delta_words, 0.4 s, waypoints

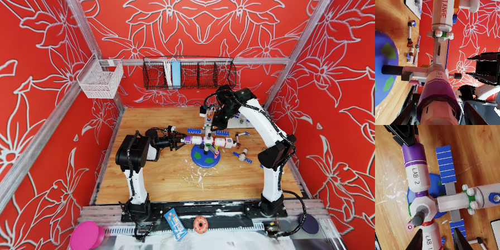R 139 615 502, -37 92 10, 27 1 96, 38. L -12 712 486, 99 -1 16, -3 -99 11, 59. Camera 863, 0 77 64, 100 -1 0

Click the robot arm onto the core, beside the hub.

R right 162 down 19 away 52 tipaway 1 cw 12 tipright 11 open 1 L left 62 up 22 away 36 tipaway 2 ccw 5 tipleft 3 open 1
